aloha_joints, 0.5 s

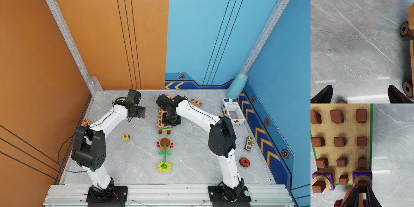R joints 41 123 110 -70 6 44, 350 -28 104, 17 -1 -99, -6 -100 0, 12. L joints -20 99 78 -39 -7 -14, 413 184 136, 51 -4 -86, -7 -100 1, 85. Camera -135 58 871, 65 1 -76, 0 -100 -1
[-0.343, 1.726, 1.355, -0.683, -0.129, -0.237, 0.90, 0.711, 2.148, 1.924, -1.223, 0.113, 0.765, 0.13]

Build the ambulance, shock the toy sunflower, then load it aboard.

[-0.343, 1.726, 1.355, -0.683, -0.129, -0.237, 0.90, 0.713, 2.148, 1.929, -1.225, 0.116, 0.768, 0.31]
